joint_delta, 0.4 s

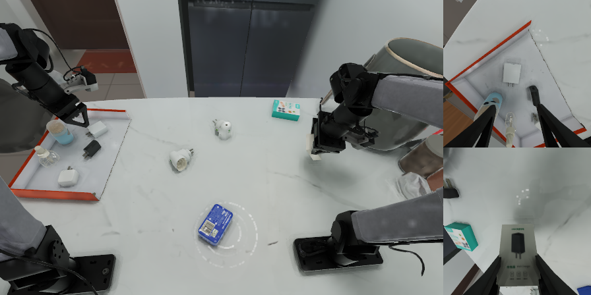R joints -5 79 53 -50 -1 99, 271 -326 91, 23 1 -97, -94 24 -22, 47. L joints 11 112 93 -64 8 49, 397 366 104, 14 -11 -98, -63 -78 0, 68. Camera -84 -2 563, 60 -8 -79, -9 -100 4

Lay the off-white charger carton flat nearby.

R725580532506841467498 L488596578499502568499
